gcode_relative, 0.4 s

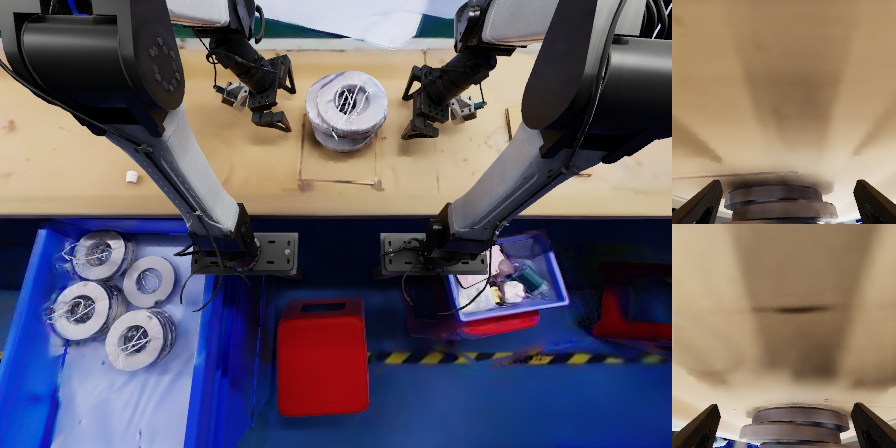R 303 -150 30, 7 40 -91, -100 8 -4, 95. L 322 113 29, 0 -40 -92, 100 -9 4, 95. Camera -73 6 558, 24 0 -97, 0 -100 0

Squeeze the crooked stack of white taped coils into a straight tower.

T1 G91 G1 X0.0 Y-0.2 Z-0.1 A0.0 B-0.2 C0.0 S94.6
T2 G91 G1 X-0.1 Y0.3 Z-0.6 A-0.1 B-0.2 C0.2 S94.6
